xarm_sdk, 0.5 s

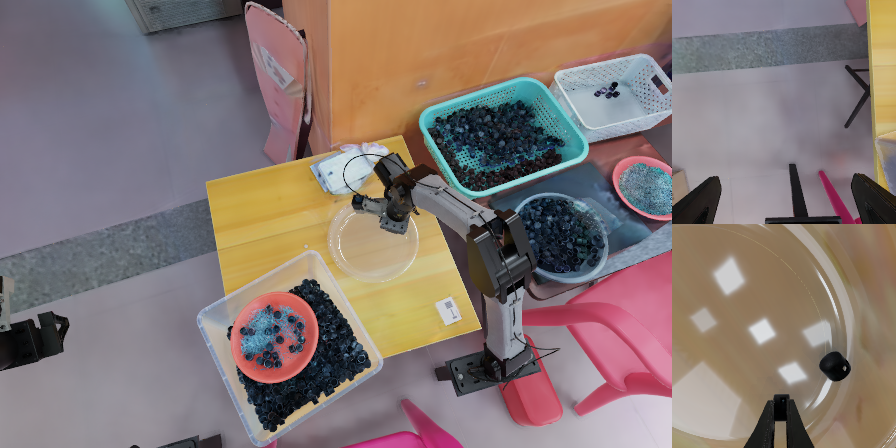R 402 -269 -5, 3 12 -99, 86 -50 -4, 10. L 275 445 272, 45 0 -89, -1 -100 0, 92. Camera 51 -28 966, 37 -10 -92, -26 -96 0
right.set_servo_cartesian([402.3, -269.0, -4.8, -178.0, -6.9, 59.6])
right.set_gripper_position(90)
left.set_servo_cartesian([274.6, 444.6, 272.2, -179.7, -26.6, -0.8])
left.set_gripper_position(850)

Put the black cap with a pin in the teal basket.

right.set_servo_cartesian([423.5, -296.6, 110.4, -184.4, -14.6, 44.8])
right.set_gripper_position(25)
left.set_servo_cartesian([274.7, 444.6, 272.5, -179.7, -26.7, -0.8])
